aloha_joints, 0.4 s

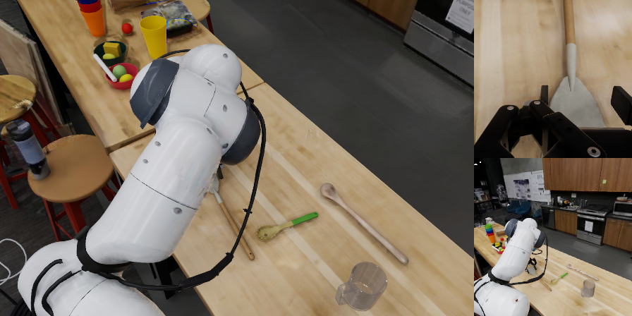R joints 9 55 40 -90 -46 83 -5, 425 255 23, -27 -68 -68, -94 33 4, 70. Camera -12 -292 919, 46 47 -75, 71 -71 0
[0.162, 0.967, 0.694, -1.578, -0.806, 1.440, -0.090, 0.78]

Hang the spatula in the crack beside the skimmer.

[0.156, 0.960, 0.687, -1.611, -0.833, 1.485, -0.063, 0.79]
